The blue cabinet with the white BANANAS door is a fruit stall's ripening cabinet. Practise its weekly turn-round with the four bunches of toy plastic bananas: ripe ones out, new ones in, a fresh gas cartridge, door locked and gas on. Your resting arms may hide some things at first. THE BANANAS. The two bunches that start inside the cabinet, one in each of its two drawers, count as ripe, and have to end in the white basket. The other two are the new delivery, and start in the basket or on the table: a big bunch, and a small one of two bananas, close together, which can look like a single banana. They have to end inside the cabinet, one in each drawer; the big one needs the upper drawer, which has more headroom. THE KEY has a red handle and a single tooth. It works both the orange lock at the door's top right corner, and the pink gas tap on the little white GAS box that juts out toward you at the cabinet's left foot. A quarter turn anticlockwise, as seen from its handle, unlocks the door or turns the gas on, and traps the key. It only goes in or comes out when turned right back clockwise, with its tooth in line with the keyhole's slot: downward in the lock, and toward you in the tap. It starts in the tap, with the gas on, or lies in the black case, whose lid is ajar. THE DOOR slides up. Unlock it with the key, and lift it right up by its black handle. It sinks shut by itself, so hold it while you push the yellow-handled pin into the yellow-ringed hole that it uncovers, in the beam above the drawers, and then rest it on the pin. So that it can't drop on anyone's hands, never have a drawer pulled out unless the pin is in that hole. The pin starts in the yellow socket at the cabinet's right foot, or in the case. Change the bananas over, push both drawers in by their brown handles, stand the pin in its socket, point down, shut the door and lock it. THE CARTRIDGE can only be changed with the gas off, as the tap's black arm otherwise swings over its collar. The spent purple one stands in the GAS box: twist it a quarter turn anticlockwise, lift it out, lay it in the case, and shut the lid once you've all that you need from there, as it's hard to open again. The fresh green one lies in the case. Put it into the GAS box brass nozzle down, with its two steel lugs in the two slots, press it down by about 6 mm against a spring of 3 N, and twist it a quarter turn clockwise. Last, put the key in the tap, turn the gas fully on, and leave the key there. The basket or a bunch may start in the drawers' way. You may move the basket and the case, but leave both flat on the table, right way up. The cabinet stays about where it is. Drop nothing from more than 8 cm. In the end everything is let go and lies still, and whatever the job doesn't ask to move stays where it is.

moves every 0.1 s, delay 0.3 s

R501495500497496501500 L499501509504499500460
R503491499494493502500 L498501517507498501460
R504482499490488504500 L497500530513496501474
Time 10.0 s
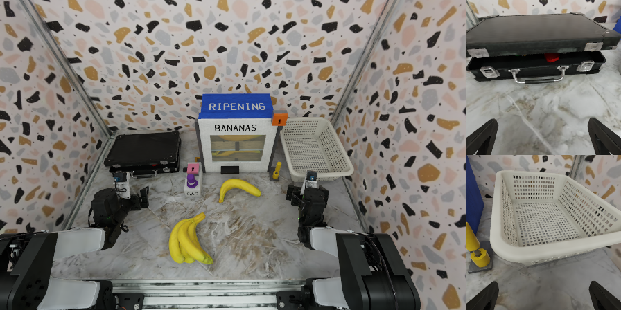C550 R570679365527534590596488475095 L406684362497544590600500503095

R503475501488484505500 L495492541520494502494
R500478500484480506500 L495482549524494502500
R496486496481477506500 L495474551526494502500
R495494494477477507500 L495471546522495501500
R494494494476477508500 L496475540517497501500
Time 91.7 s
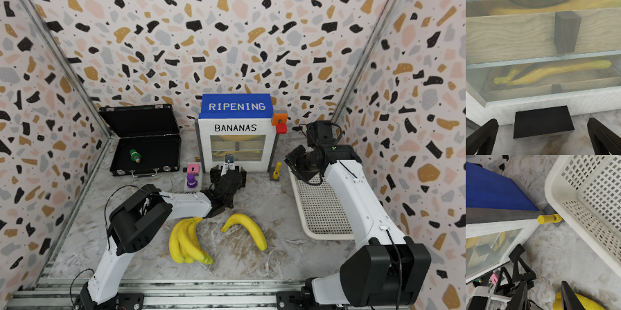C550 R545650366482584552558551437036 L498680386507533594600502491095

R498513493487510508500
R497512491489506506500
R498510488491503504500
R497509487492502503500
R497509488492501502500
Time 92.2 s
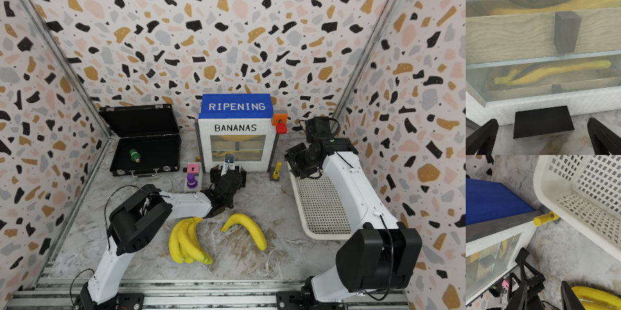C550 R546651368481586547544550426036 L498680386507533594600502491095

R497508488493500501500
R498508488493500501500
R498509488493500501500
R498509488493500501500
R497509488493500501500
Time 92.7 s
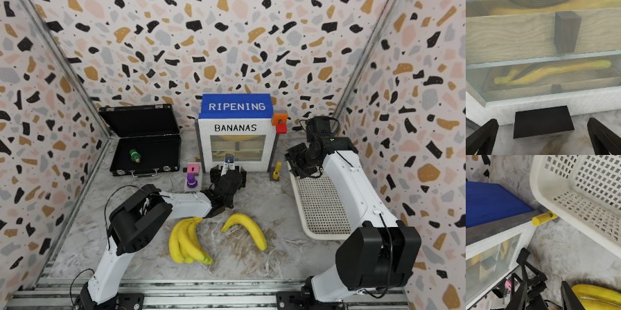C550 R546651368480586546541550424036 L498681386507533594600502491095

R498509488493500501500
R498509488493500501500
R498509489493499501500
R498509489493500501500
R498511493489505504500
R499514498485511508500
R499517502482516511500
R500519500480518512500
R499519498479519513500
R498518497479520513500
R498517497479520514500
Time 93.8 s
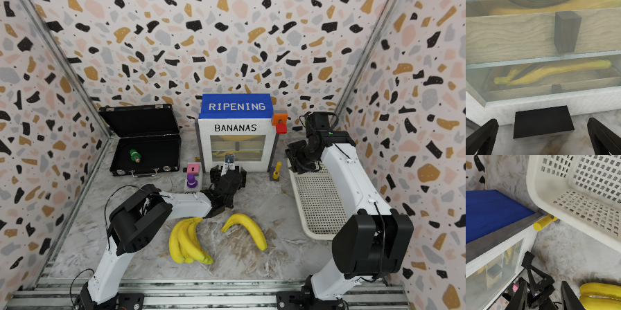C550 R547653373479588542530547417036 L498681386507533594600502491095

R497518496478520514500
R497518496478520514500
R497518495477521514500
R496520497478520514500
R495521498479518513500
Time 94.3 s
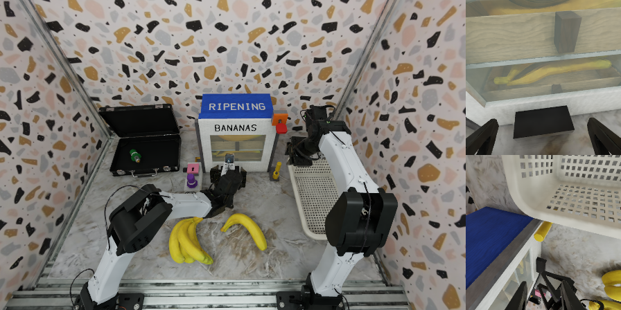C550 R549656380475591534502536407036 L498681386507533594600502491095

R494520495481513510500
R492519492484508507500
R491517490487505505500
R492516490489503504500
R492516491490502503500
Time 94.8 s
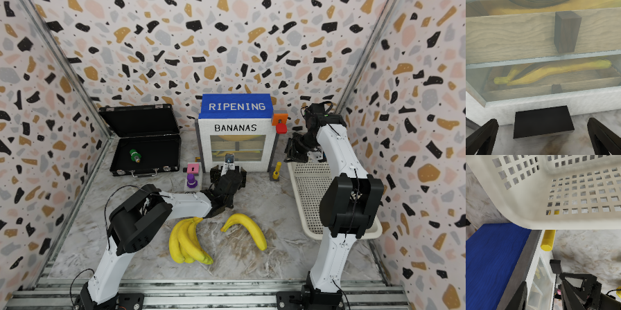C550 R550661386469591528479522405036 L498681386507533594600502491095

R492516493491501503500
R492516494491500502500
R492515494492500502500
R492514493492500502500
R492513489492499502500
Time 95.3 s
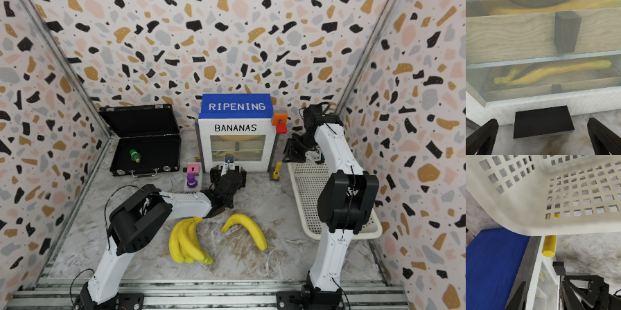C550 R550664388468591526474518405036 L498681386507533594600502491095

R492511488492499502500
R492510488492499502500
R492510487492499502500
R492511487492499502500
R492511487491499502500
R492511487491499502500
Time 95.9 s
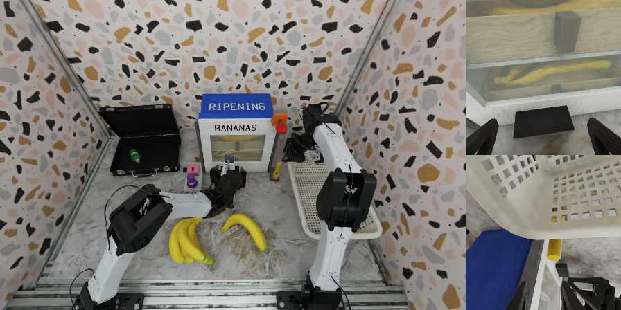C550 R550665390468591526474518405036 L498681386507533594600502491095

R492511486491499502500
R492511485491499502500
R492511484491499502500
R492511484491499502500
R492511484491499502500
R492511484491499502500
R500500500500500500500
R500500500
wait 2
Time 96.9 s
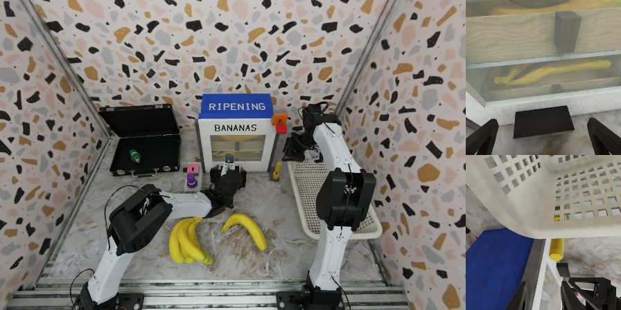C550 R550665390468591526474518405036 L498681386507533594600502491095

R501501498
R501501497
R501501497
R501501498
R500500499
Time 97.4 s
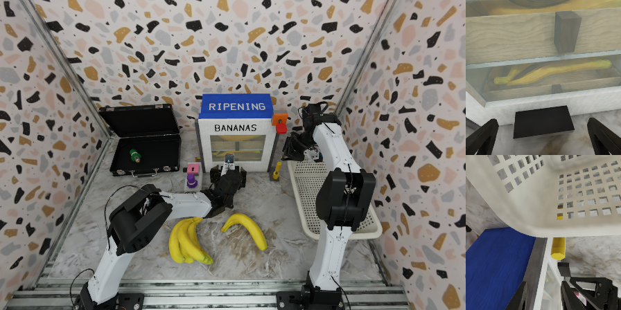C550 R550665391468591528474520405036 L498681386507533594600502491095

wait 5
R500502499
R500503499
R500503499
hold
hold
hold
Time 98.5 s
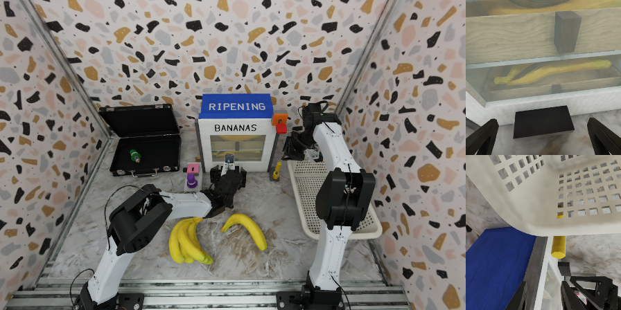C550 R550665391468591527474519405036 L498681386507533594600502491095

R497507498497499500500
R495512496494499501500
R493515496492499501500
R494512496493500500500
R495508496494500500500
R496506495495500500500
R497507496494500500500
R497509496494500500500
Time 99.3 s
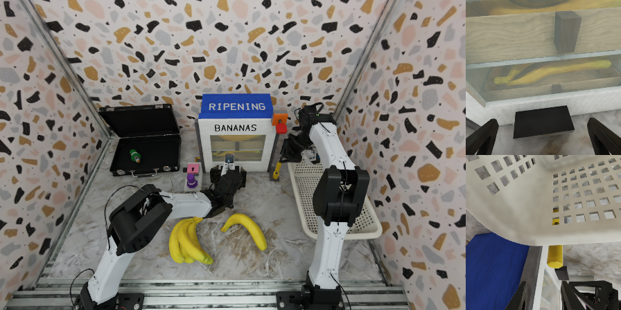C550 R548669391467592521474513404036 L498681386507533594600502491095

R496510495493500500500
R497507495495500501500
R498504496496500501500
R499501497
R500500497
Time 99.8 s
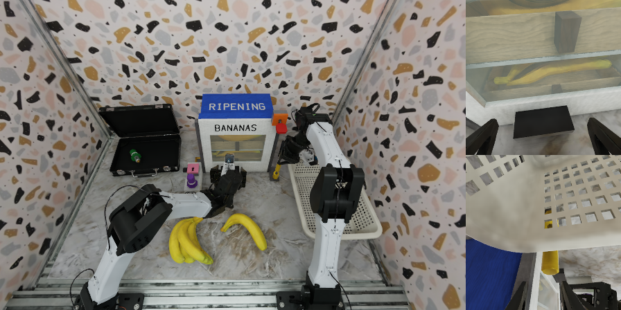C550 R547672390467593516474507404036 L498681386507533594600502491095

R500501497
R500501497
R500501498
R500501498
R500501498
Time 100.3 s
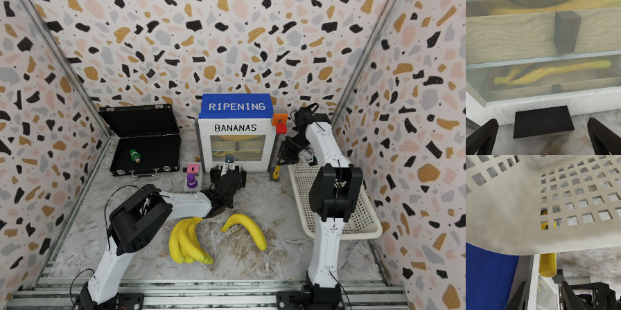C550 R546673389467593514474506403036 L498681386507533594600502491095

R500501498
R500501498
R500501498
R500501498
R500501498
R500501498
R500501498
R500507498
R500512498
R500515497
R500512498
R500508500
R500505501
R500507500
R499506500
R500504501
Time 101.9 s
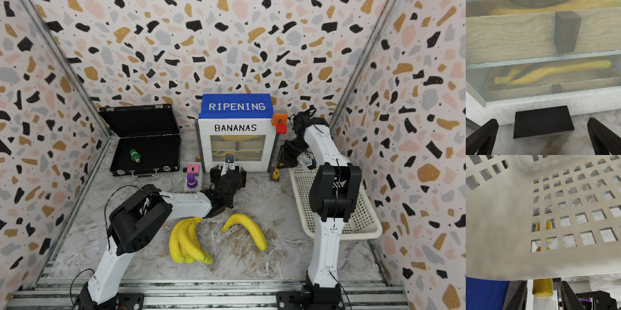C550 R546678388467594512474503403036 L498681386507533594600502491095

R500501501
R500498501
R500496500
R500495499
R500495499
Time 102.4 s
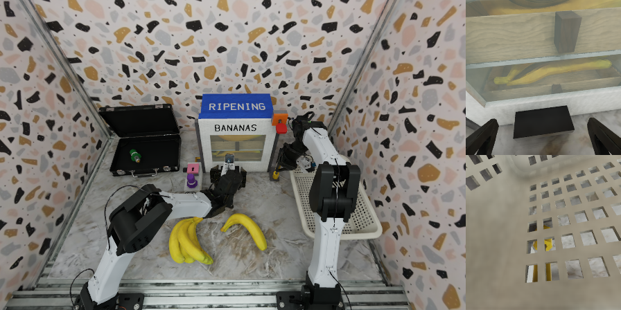C550 R546682388467594511474503403036 L498681386507533594600502491095

R500495499
R500495499
R500495499
R500495499
R500495499
R500495498
R500495499
R500494499
R500492500
R500492500
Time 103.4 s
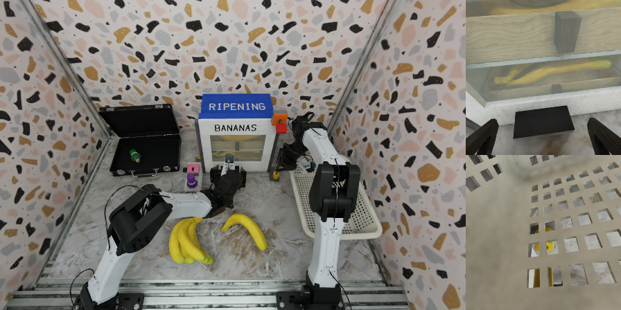C550 R546683388467594511474503403036 L498681386507533594600502491095

R500492500503500500464
R500493500502500500464
R500492499502500500483
R500492499502500500482
R500492499502500500482
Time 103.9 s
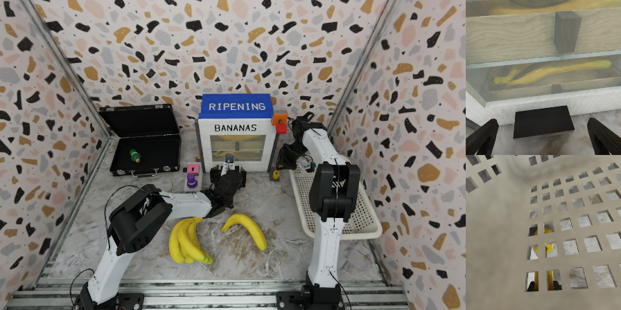C550 R546683388467594511474503403018 L498681386507533594600502491095

R500481498
R500470496504500500490
R500456489511500501490
R501445482517500502490
R499446477523500502490
R496455476524500503490
R493466487527501503490
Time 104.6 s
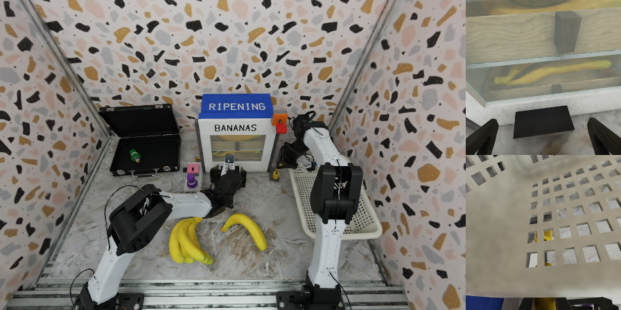C550 R546678387467593516474507404019 L498681386507533594600502491095

R491471498529502504490
R490470504531502504490
R488466506532502504490
R487462507533502504490
R487460507534502504490
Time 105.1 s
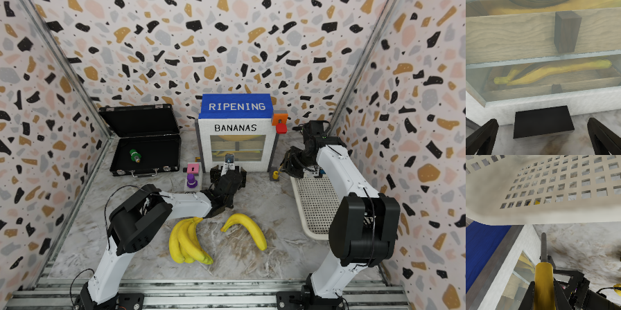C550 R545664375466586538472529409019 L498681386507533594600502491095

R488460506534502504490
R489460505534502503490
R490458505534503503490
R490456504535503503490
R491455503535504503490
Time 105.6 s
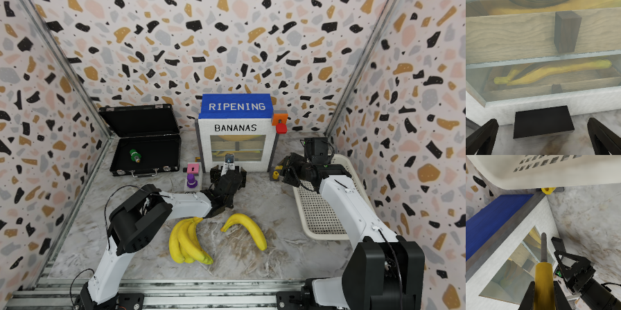C550 R540654371463569563469555422019 L498681386507533594600502491095

R492453502536504503490
R492452502536505504490
R493450501536505504490
R493448499536505504490
R494446497537505504490
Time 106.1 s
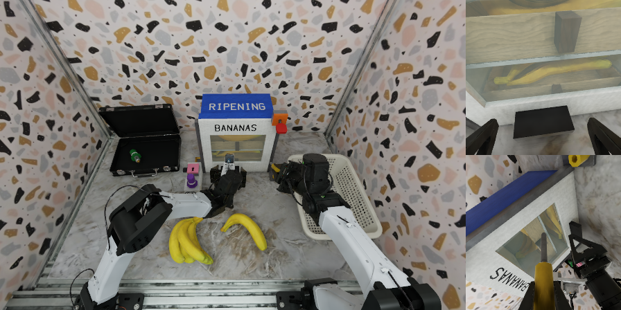C550 R535645367463545581466575443019 L498681386507533594600502491095

R494446495537505504490
R495446493537506505490
R497448494534506505490
R499449493532505504490
R503454496526505503490
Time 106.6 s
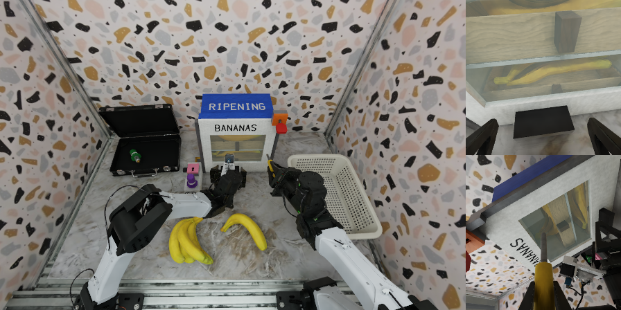C550 R530635363464517592463588469019 L498681386507533594600502491095

R504463497520504502490
R505472498514503501490
R503480498510502500490
R503484498508502500490
R503485498508502500490
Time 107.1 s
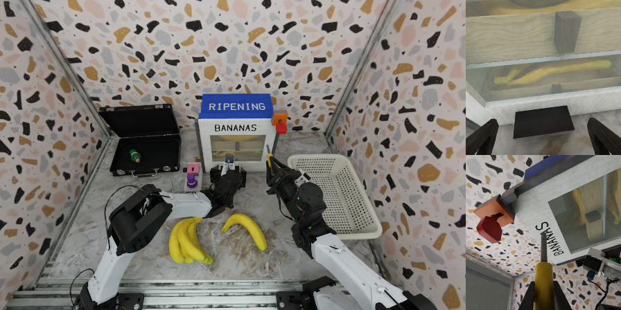C550 R529625361467495594459591491019 L498681386507533594600502491095

R502485498508501500490
R502485498508501500490
R502485498508501500490
R502485498508501500490
R502486498508501500490
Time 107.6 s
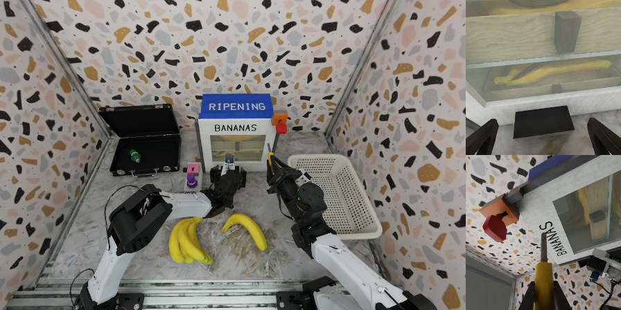C550 R529624361467493594459591492019 L498681386507533594600502491095

R502486498508501500490
R502487498507501500490
R502487498507501500490
R502487498507501500490
R502487498507501500490
R502487498507501500490
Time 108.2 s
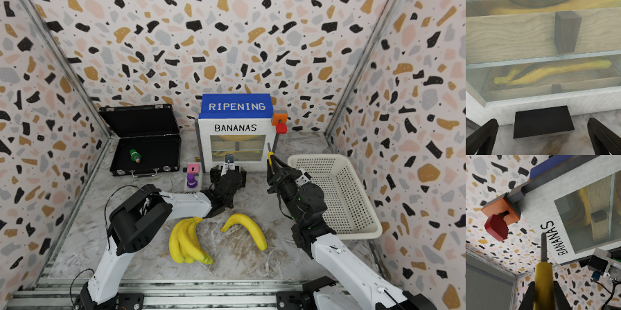C550 R529624361467492594459591493019 L498681386507533594600502491095

R502487498507501500490
R501488498506501500490
R501490499505501500490
R501493499504501500490
R500495499
R500497499
R500498500
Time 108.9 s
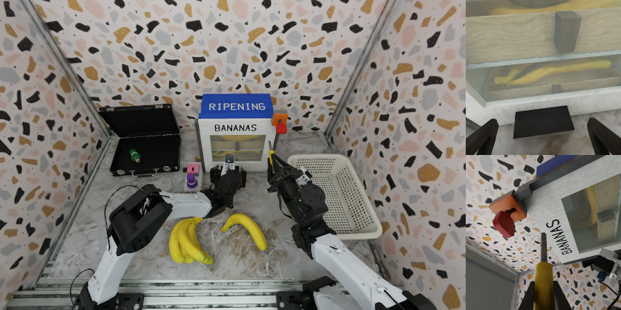C550 R530621360468488594459591497019 L498681386507533594600502491095

hold
hold
hold
hold
hold
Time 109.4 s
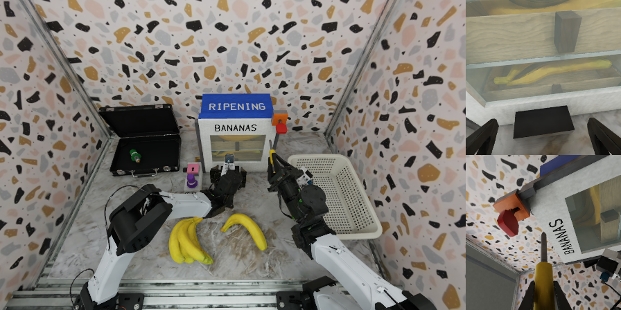C550 R530620360468487594459591499018 L498681386507533594600502491095

hold
hold
L501514505
L502527510
L502534514
L501534516
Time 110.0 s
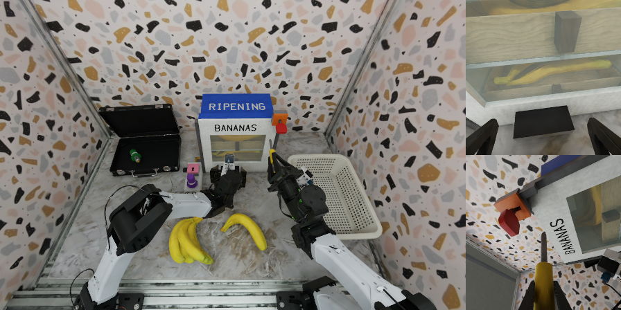C550 R530620360468486594459591500019 L498681386507533594600502491095

L501517512
L504501509502501497500
L505492505503501497460
L506492504502502497460
L500494504502499499460
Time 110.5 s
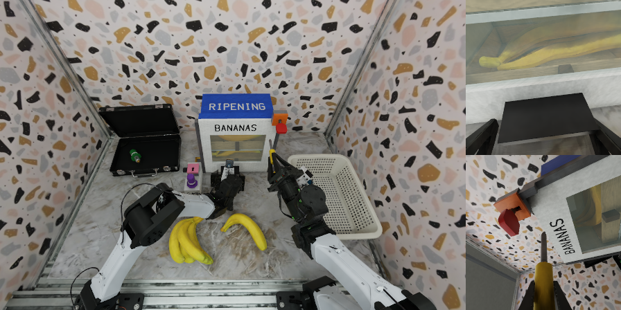C550 R530620360468486594459591499018 L497694389505535594600504493095

L500494504502500499460
L500494504502500499460
L500482504
L500470503
L500458503
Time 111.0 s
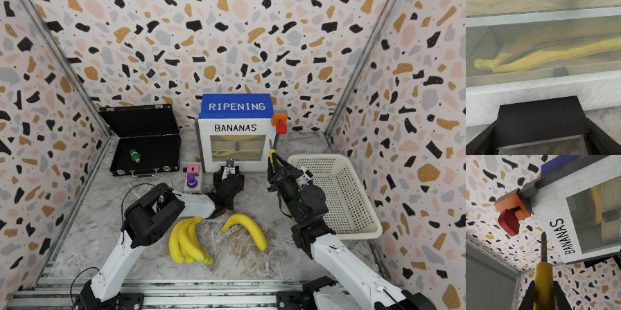C550 R530620360468486594459591499018 L499693389507535594600503491082

L500445503
L500436503
L500428503504500499490
L500438504505500498490
L500450504505500498490
L500460504506500498490
L500465504506500498490
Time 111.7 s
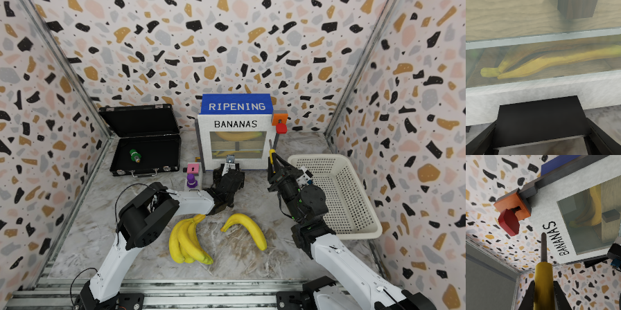C550 R530620360468486594459591499018 L499688389507538592600503491082

L500465504506500498490
L501465504506500498490
L501464504506500498490
L500465504506500498490
L500465504506500498490
L500464504506500498490
L500464504506500498490
L500465504506500498490
L500465504506500498490
L500465504506500498490
L500464504506500498490
L500465504506500498490
L500465504506500498490
L500500500500500500490
hold
hold
hold
hold
L500499500
L500500500
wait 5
L500486500502500500490
L500471500503500500490
L500456501505500499490
L499442501506500499490
L499441501506500499490
L500432501508500499490
L500425502510500499490
L499431502509500499490
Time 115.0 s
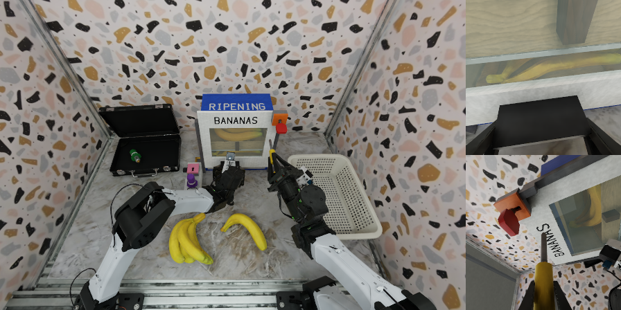C550 R530620360468486594459591499018 L499684389507538592600503491082

L499424503511500499490
L499417503512500499490
L499424503512500499490
L499430503511500499490
L499423503513500499490
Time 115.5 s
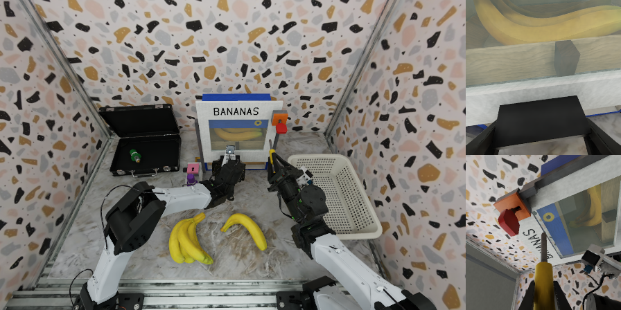C550 R530620360468486594459591499018 L499674389507537593600503491082

L500414503514500499490
L500419504514500499490
L499425504513499499490
L499431504513499499490
L499421505515499498490
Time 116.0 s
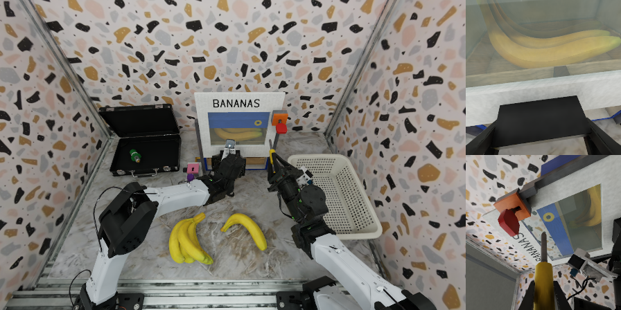C550 R530620360468486594459591499018 L499666389507535593600503491082

L499424505515499498490
L498428505515499498490
L499417505516499498490
L499421505516499498490
L499424505516499498490
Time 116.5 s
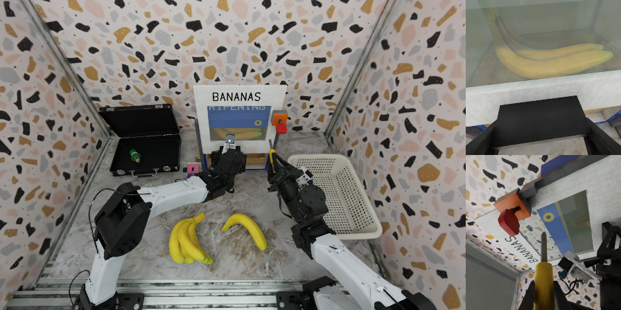C550 R530620360468486594459591499018 L499660389507535593600503491082

L499428506516499498490
R491500507 L499418506517499498490
R491500507 L499420506517499498490
R493497506 L499423505517499498490
R491486509504500502490 L499414506519499498490
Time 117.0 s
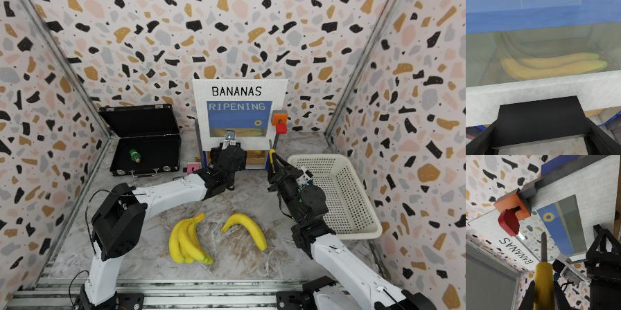C550 R530620360468487594459591499018 L499655389507534594600503491082

R492482508505500502490 L499418506518499498490
R494482507505500502490 L499422506518499498490
R500481503506501502490 L499428505517500498490
R500480502506501502490 L500431505517500498490
R493481511506500503490 L500420505518500498490
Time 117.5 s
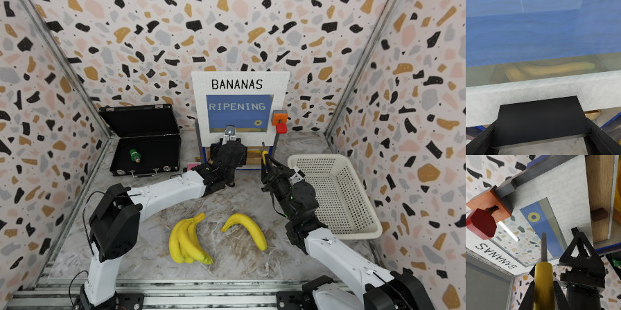C550 R525625363467492594460591494018 L499649390507533594600503492082

R493482511505500502490 L501421505518500498490
R495482509505500502490 L501424505517500498490
R493480512506500503490 L501415504519500498490
R494479510506500503490 L501421504518501498490
R494481509506500503490 L501426504518501498490
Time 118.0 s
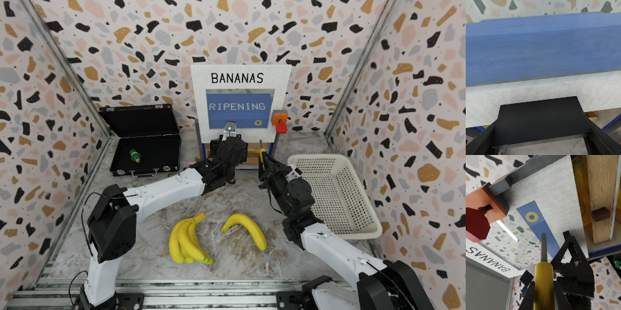C550 R523625366466491594460591494018 L499644390507531595600503492082

R498481504506500503490 L501432504517501498490
R499481511506500503490 L501423504517501498490
R499482511505500502490 L501426504517501498490
R499482517505500502490 L501415504518502498490
R500482511505500502490 L501424504517502498490
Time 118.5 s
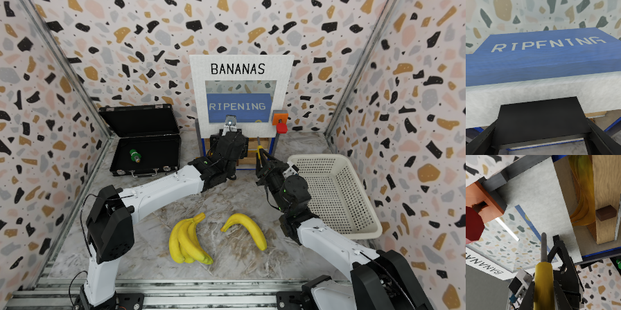C550 R521625368466490594459591495018 L499637390506528596600503493082

R501483509505500502490 L501430504516502498490
R502484505504500502490 L501426504517502498490
R502483504504500502490 L501421504517502498490
R501484503504500502490 L501428504516502499490
R501485503504500502490 L501438504514502499490
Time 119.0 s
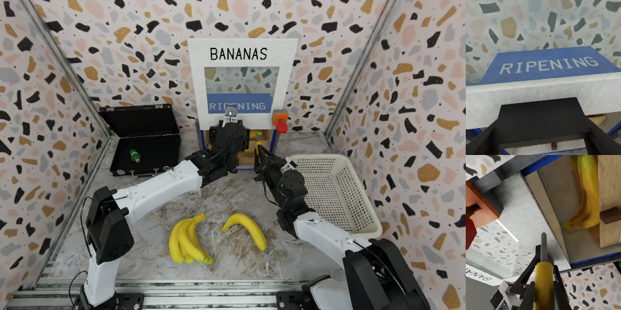C550 R520624372467489594459591496018 L499626390505523597600502494082

R501486503504500502490 L501446504513502499490
R501486503504499502490 L501449505512502500490
R501486503504499502490 L501450505511502500490
R501486503504499502490 L501448505512502499490
R501486503504500502490 L501449504513503499490
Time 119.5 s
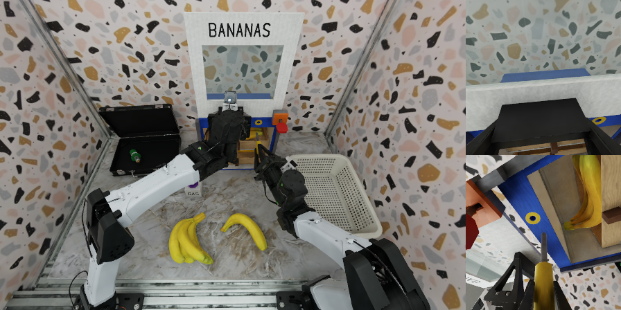C550 R520624372467489594459591496018 L499612391506516599600501494082

R501486502504500502490 L501449504514503498490
R501487502503500502490 L501449504515503498490
R501489501503500501490 L500449504515503498490
R501489502 L500453504515503498490
R501489501 L500456504515503498490
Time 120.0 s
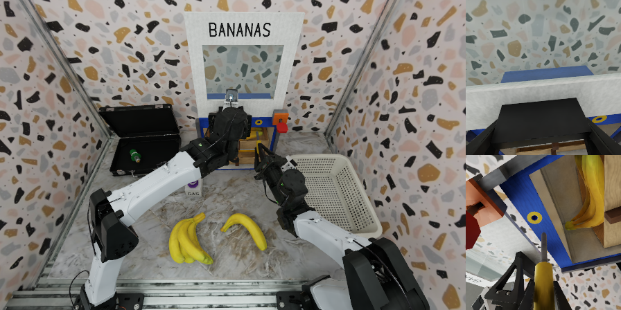C550 R521623373467488594459591497018 L499612391505519598600503495082

R501489501 L500459504515503498490
R501490501 L500462504515503498490
R501490501 L500465504515503498490
R501490501 L500468504514503498490
R501490501 L500469504513503499490
R501489501 L500469504512503499490
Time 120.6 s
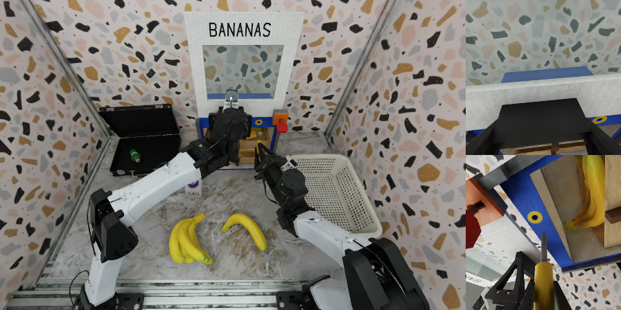C550 R521623373467488593459591497018 L499612391504517598600502495082

R501490501 L500469504511503499490
R500493501 L500469504511503499490
R500495500 L500469504510503499490
R500496500 L500469504510504499490
R500496500 L500469504510504499490
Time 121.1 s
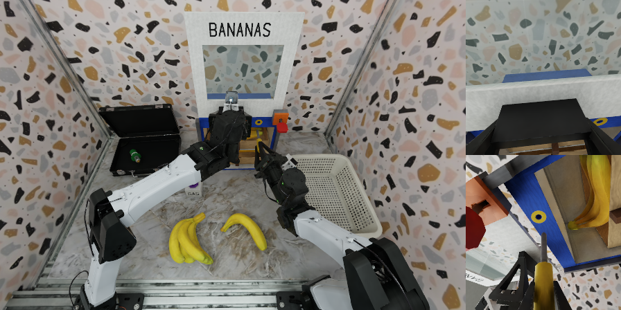C550 R521621373467486593458591499018 L499612391504515599600502495082

R500496500 L500469504510504499490
R500496500 L500469504510504499490
R500496500 L500469504510504499490
R500496500 L500469504510504499490
R500497500 L500469503510504499490
L500469504510504499490
L500469504510504499490
R500500500 L500500500500500500490
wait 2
